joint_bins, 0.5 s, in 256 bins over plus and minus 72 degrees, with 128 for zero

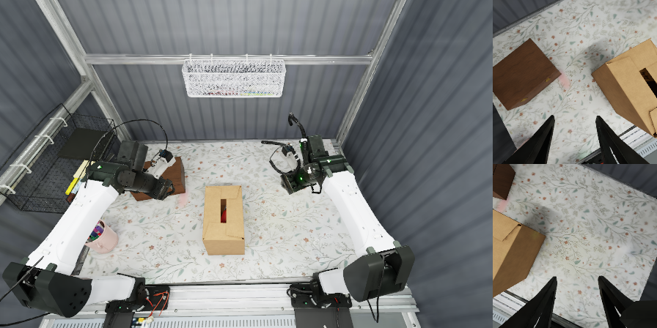R joints 12 79 81 -63 -8 -14, 319 -215 234, 44 23 -87, 46 -89 0, 59. L joints -14 76 80 -65 9 16, 300 218 239, 42 -25 -87, -50 -86 0, 55. Camera -128 -49 877, 64 -1 -77, -2 -100 0

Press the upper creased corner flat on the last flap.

128 128 128 128 128 128 168 132 126 127 128 127 125 167
